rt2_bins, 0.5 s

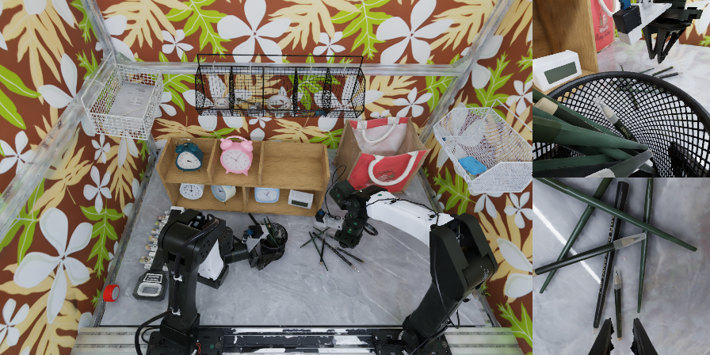R 282 -167 52, 0 0 -100, 84 -55 0, 19. L 282 66 47, 34 -92 -19, -94 -35 1, 83. Camera -124 97 872, 64 -1 -77, 0 -100 1

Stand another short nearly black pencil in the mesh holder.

0 127 128 120 128 128 128 206 128 128 128 128 128 128 44
